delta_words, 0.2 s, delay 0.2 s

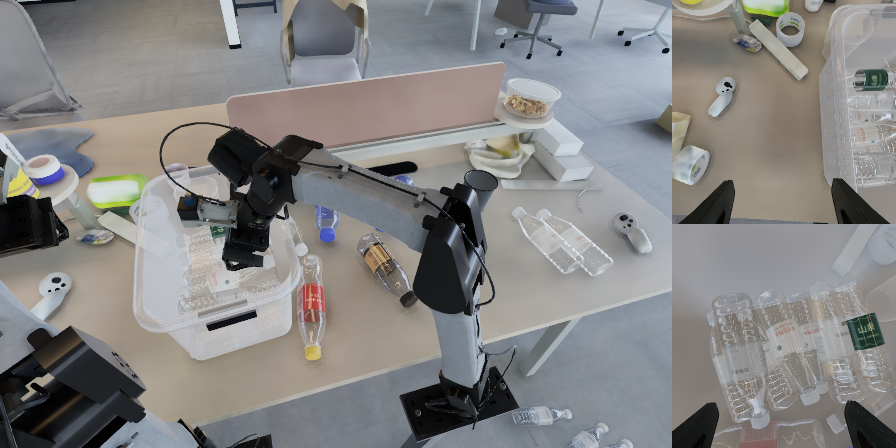R -188 493 395, -52 85 7, -8 -13 99, 91. L -440 380 317, -17 84 52, 95 -1 32, 70. Camera 719, 0 74 67, 100 0 0

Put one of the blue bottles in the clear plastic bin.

R right 87 up 53 away 91 tipaway 1 cw 30 tipright 6 open 1 L right 0 open 1
